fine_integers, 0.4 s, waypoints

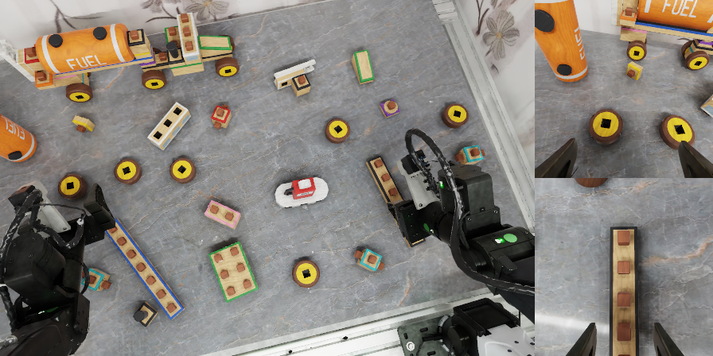R 249 -283 46, 49 9 -87, 18 -98 0, 51. L 385 322 80, 90 3 -44, 8 -99 11, 93. Camera 162 7 759, 26 -6 -96, -22 -98 0
24918,-28267,4596,-29810,-2645,-7958,5097,38466,32170,7982,26117,2037,16415,9300

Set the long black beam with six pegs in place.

25740,-28015,1492,-29842,-2613,-7945,5074,38467,32170,7986,26116,2037,16416,9300
